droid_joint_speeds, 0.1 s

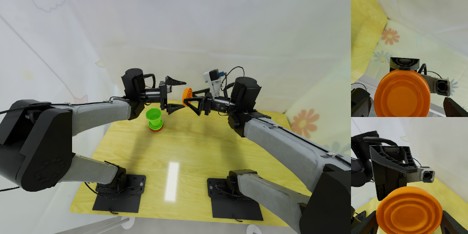R joints 7 68 33 21 -60 10, 288 -50 230, 38 92 -12, 84 -40 -37, 77. L joints -17 85 42 34 66 -108, 297 -20 234, 11 -99 -6, 45 0 89, 92. Camera -45 -15 575, 57 5 -82, 5 -100 -3

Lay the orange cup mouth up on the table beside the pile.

[-0.20, -0.16, 0.46, -1.68, -0.01, -0.93, 0.21, 0.40, -0.21, -0.08, -0.36, 0.39, 0.21, 0.00]
